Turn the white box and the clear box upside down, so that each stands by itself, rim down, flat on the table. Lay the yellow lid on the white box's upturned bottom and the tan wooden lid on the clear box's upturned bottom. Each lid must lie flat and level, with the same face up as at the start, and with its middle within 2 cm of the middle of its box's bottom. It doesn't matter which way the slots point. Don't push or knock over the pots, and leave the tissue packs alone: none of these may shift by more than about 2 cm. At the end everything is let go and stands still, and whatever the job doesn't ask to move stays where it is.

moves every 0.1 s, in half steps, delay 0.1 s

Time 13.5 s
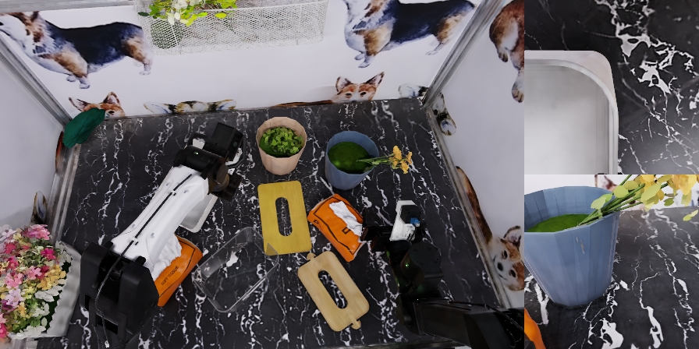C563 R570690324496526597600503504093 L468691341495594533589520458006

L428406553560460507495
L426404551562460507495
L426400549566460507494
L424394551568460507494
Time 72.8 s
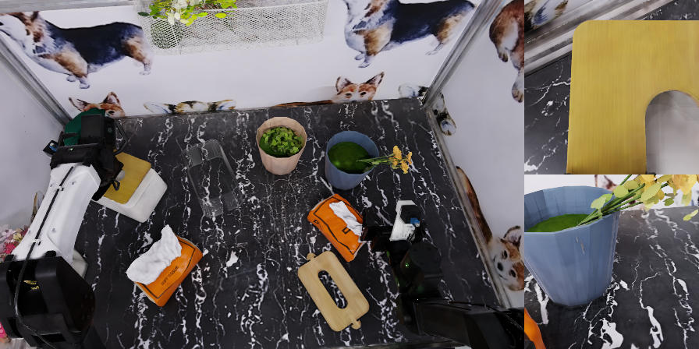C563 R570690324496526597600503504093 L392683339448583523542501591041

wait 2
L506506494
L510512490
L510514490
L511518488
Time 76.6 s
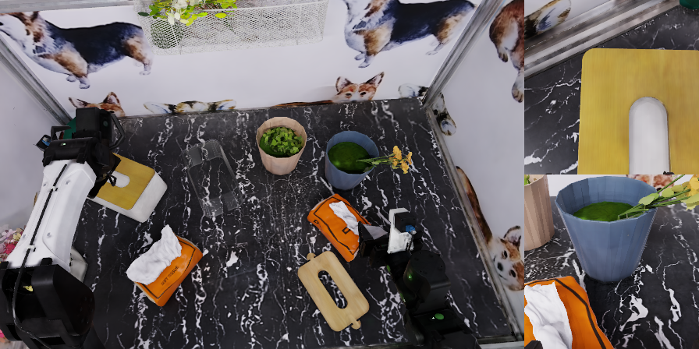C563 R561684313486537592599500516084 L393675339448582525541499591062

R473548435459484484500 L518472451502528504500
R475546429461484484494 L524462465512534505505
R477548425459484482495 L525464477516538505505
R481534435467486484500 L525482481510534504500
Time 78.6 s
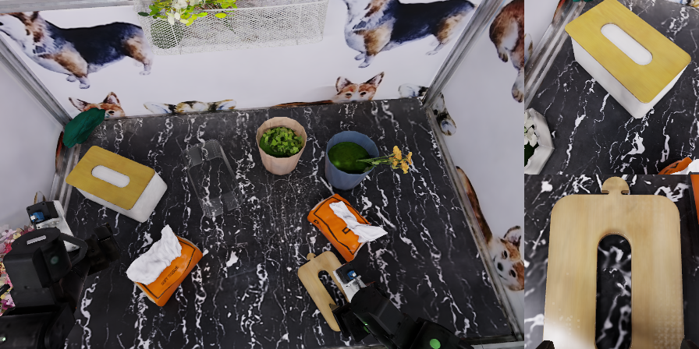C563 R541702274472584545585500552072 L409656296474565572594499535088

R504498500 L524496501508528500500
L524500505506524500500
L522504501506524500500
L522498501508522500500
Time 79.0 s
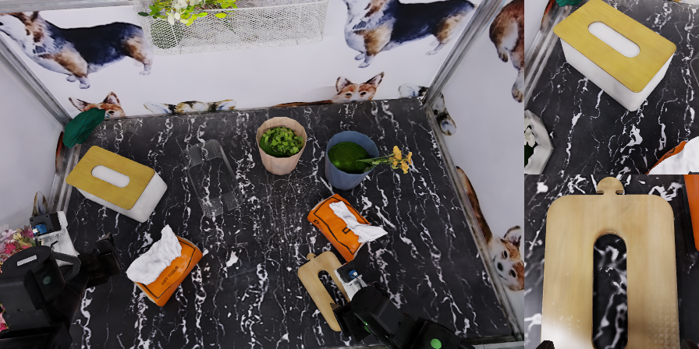C563 R542702274473585546586500551072 L412656292480562576597501525088

L520496501508522500500
L520498503506520498500
L520500503506520498500
L518502505504518498500
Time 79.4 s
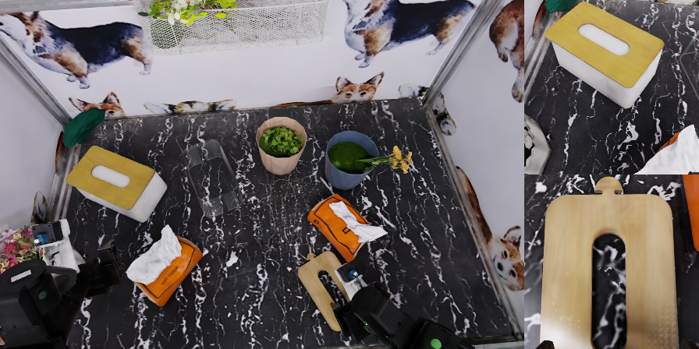C563 R542702274473585546586500551072 L413656290484560578598501519088

L516502509504514498500
L513500513502512498500
L511498515502510498500
L509500516502508496500
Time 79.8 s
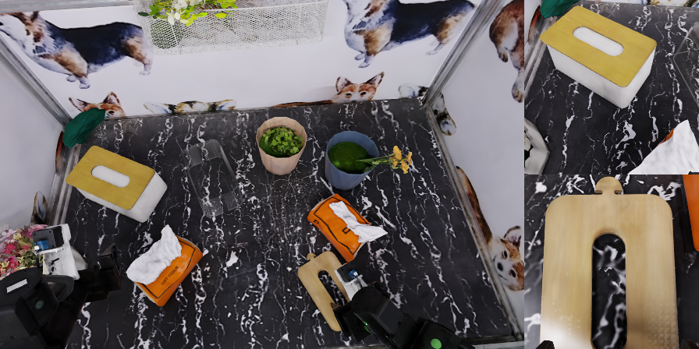C563 R542702274473585546586500551072 L414655289486558580599502516088

L509500516502508496500
L507498514502506496500
L503496512504504498500
L502492508
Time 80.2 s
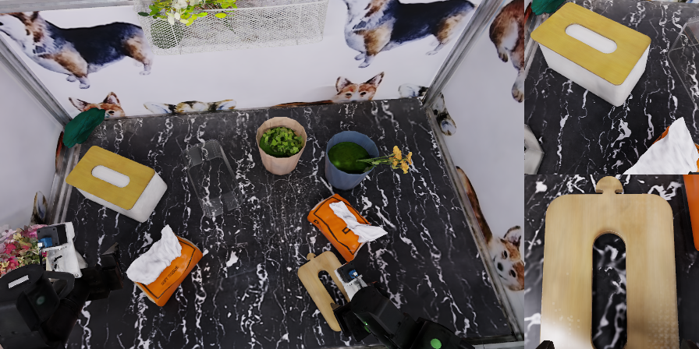C563 R542702274473585546586500551072 L415656290489560580599501513088

L500492506
L500496504
hold
hold
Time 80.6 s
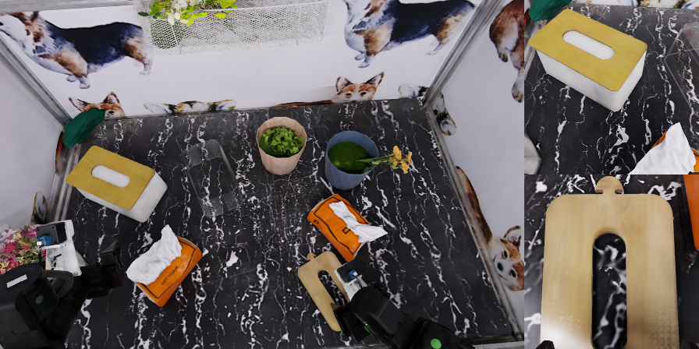C563 R542702274473585546586500551072 L415655291490558581599500512088

hold
hold
R515478515506506502500 L516508497500510502500
R533456530512514503500 L534514496500520504500
R544442538514518503500 L546516494500528506500
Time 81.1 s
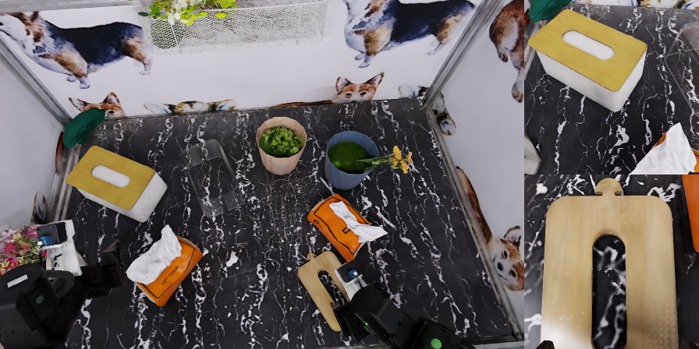C563 R542701275474584547587500549072 L415656291491558581599501511088

R550438536514518501508 L556514497502534506500
R553444530512516499508 L558510497504536508500
R551452526508514496505 L558510497504536508500
R549450524508512498506 L558510497504536508500
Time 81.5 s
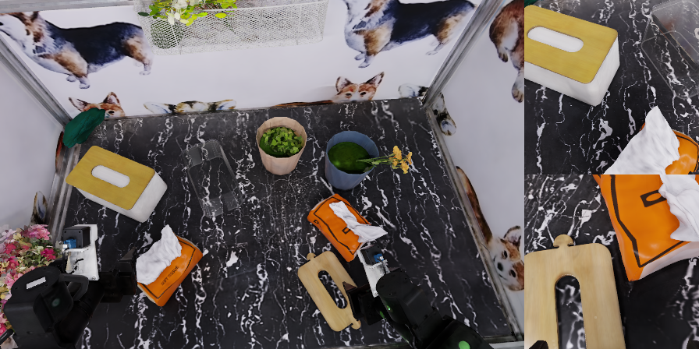C563 R550689284478577560593499536078 L423660290502559581600504495088

R547446526510512500506 L558510497506536506500
R543446526510510500500 L556512497504536506500
R541444528512510501506 L558512497504536506500
R541444530512510501506 L558508497504538506500
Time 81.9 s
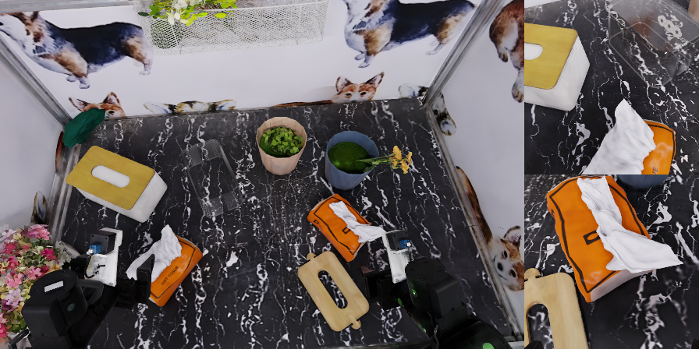C563 R559679290485572567597498524085 L431663290514559580597507478088

R539446530510510502500 L558510497504536506500
R539446532510510502500 L558512497504536506495
R536444536512510503500 L560514495504538506495
R536442536514510503500 L558514495504536506500
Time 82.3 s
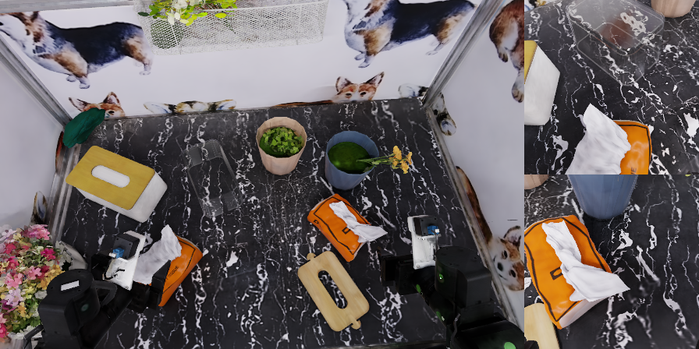C563 R567669295493568573599497512089 L440665289526559577592511461086

R536438540516512503500 L558512495504536506500
R538432544518512505500 L558512497504538506500
R536432544518512505500 L556512497504536506500
R523452531514506503500 L566516495504542508500
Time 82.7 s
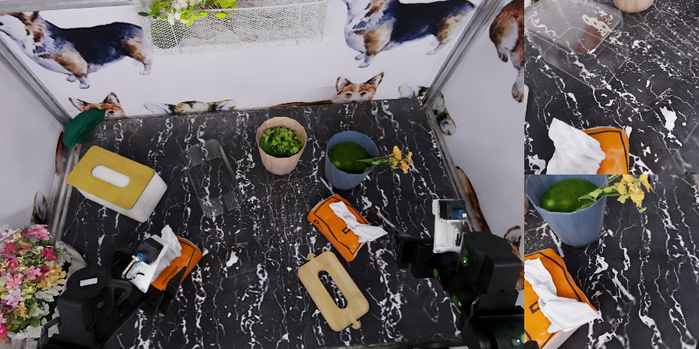C563 R575659301500563578600498501089 L448668288537560571583514446084

R505474516510500500500 L576518491504548508500
R496490506506496500500 L583520490504552508494
R496494504506496500500 L583520490504552508494
R496494504506496500500 L583520490506552506495
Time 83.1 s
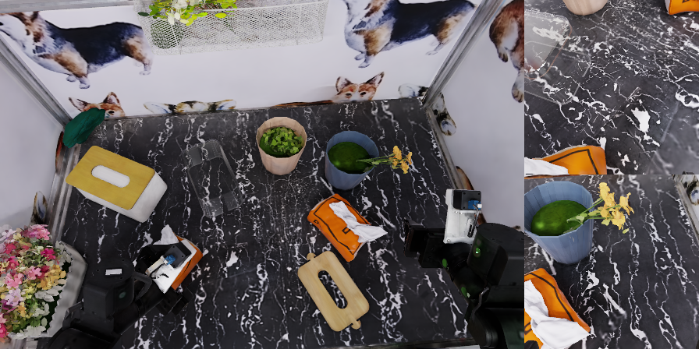C563 R577656304503560580600499497089 L459673288549563561568517428080

R496494504504496500500 L585518490506554506500
R498498502 L585512490508554506500
L587512490508556506500
L586502492510556504500
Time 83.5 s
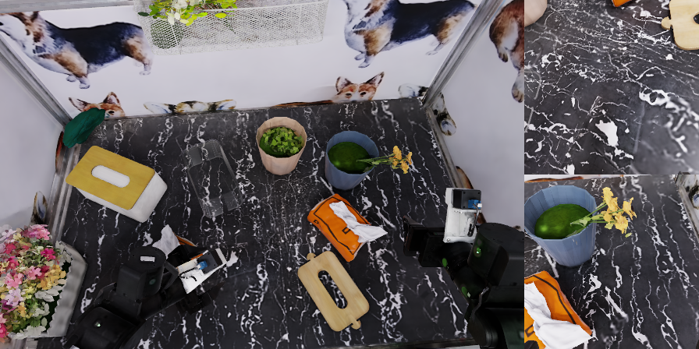C563 R577655304501559581600499499089 L470681286558567545546519413077

L588494496512556503500
L588492496510556500495
R502504500 L590496492510556500495
L589500490508556502495
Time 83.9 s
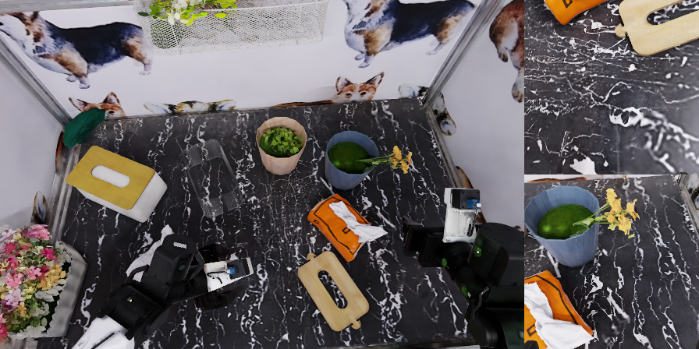C563 R576655304500559581600499500089 L484685285566570527517521404073

L589502488506556502500
L587504488506556502500
L583508484504556504500
L579512478500556506500
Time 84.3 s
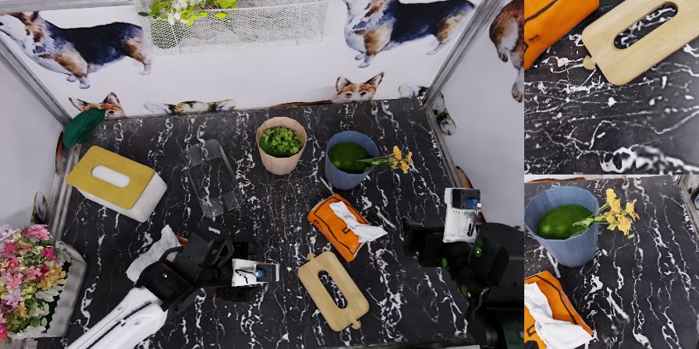C563 R576655304501559581600499500089 L496688285568572514494524403071

L577516475498556508500
L575518473498556508500
L571522469496558510500
L570522467493558512500
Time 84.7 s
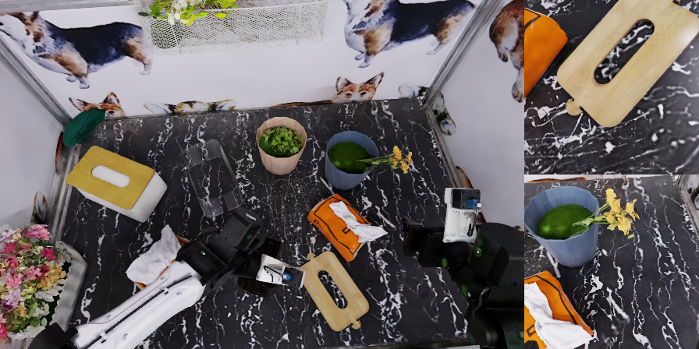C563 R576655304501559581600499500089 L509691286567574498468526409071

L568524465493558512500
L560524463491554512500
L546524460489548512500
L534520461487540511500
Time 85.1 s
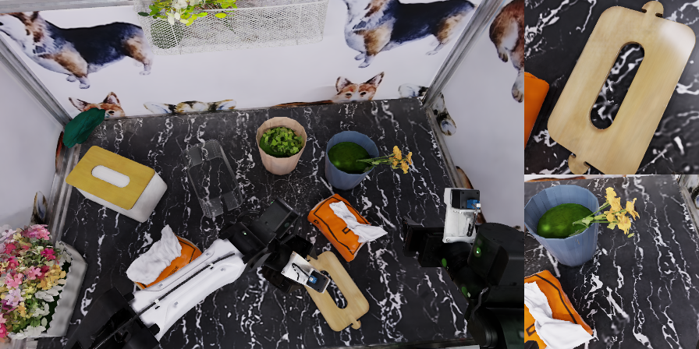C563 R576655304501559581600499500089 L522695286561578483444527421071

L516512463488528509500
L510508464488524509500
L510508466488522509500
L515508469488520507500
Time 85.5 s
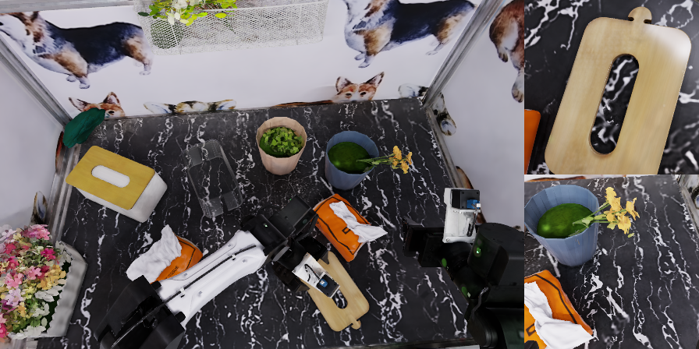C563 R576655304501559581600499500089 L527697285556579476434526430071

L511512468486520507500
L508510466486518509500
L509508470486516509500
L509506468486516509500
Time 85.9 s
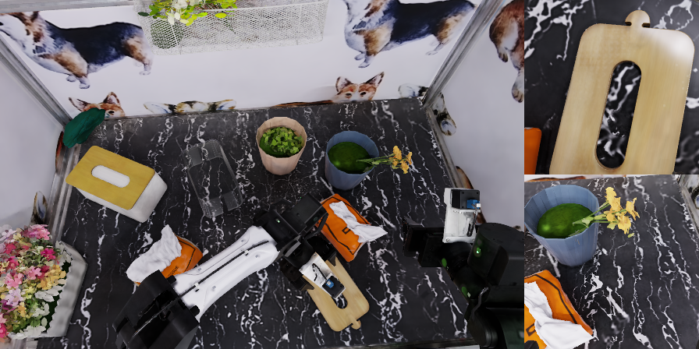C563 R576655304501559581600499500089 L530698284552581472427525436071

L505506468486514507500
L497506468486510507500
L491506470486506507500
L493502472486504505500
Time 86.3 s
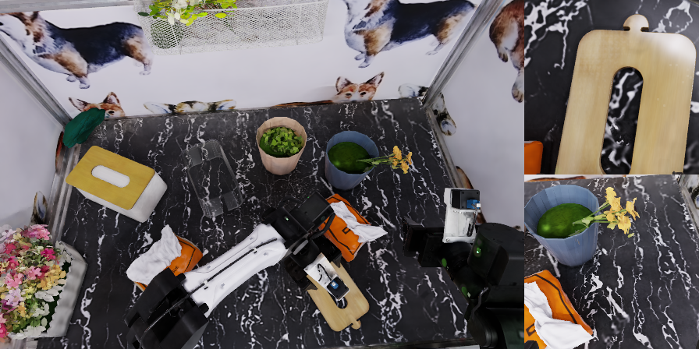C563 R576655304501559581600499500089 L532699284550581470424524439071

L493502474486504505500
L493502474486504505500
L495502478488504505500
L497502482490502504500
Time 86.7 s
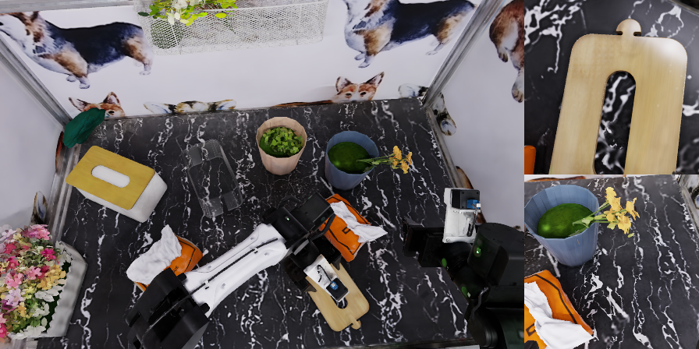C563 R576655304501559581600499500089 L531699282549581467423521439071

L496500490494502502500
L498500496
hold
hold
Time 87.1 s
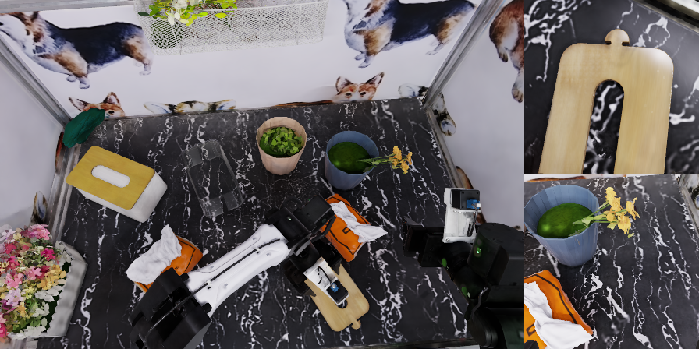C563 R576655304501559581600499500089 L531699280548580464423518439071

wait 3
L498514490495508512500
L497528476489518522500
L492542466485522527500
L476552453482524533500
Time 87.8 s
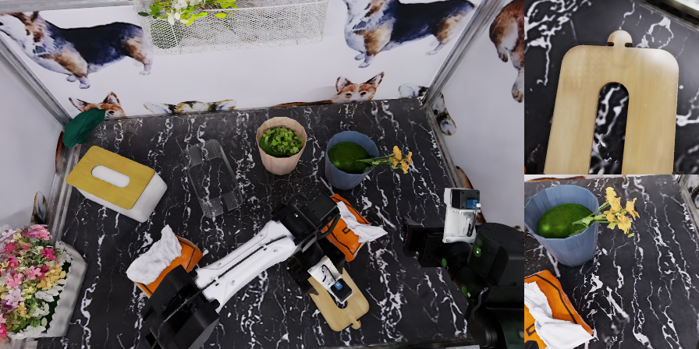C563 R576655304501559581600499500089 L533701280544581460420515443071

L466550458485518529500
L467544472491512522500
L471540485495508516500
L478540493500504510500
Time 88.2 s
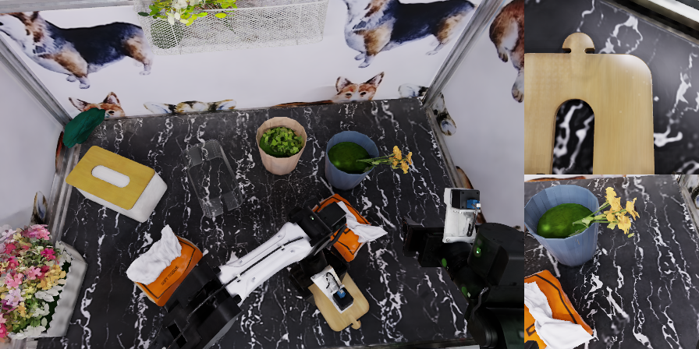C563 R576655304501559581600499500089 L532708275532581451414503449071

L482544495500502510500
L482548497502502510500
L488540499502502508500
L488530499504502506500
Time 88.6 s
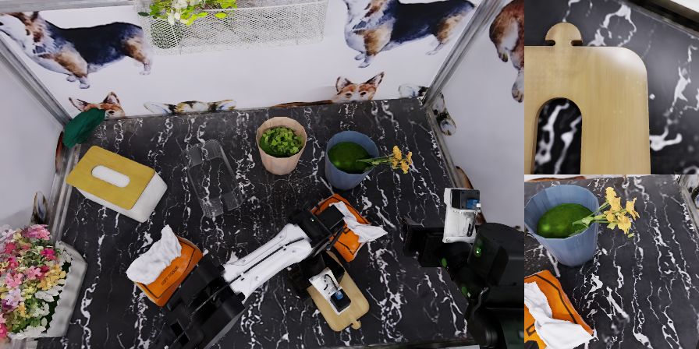C563 R576655304501559581600499500089 L531712274530581449413501450071

L488522499504500506500
L488518499504500506500
L488518499504500506500
L488518499504500506500
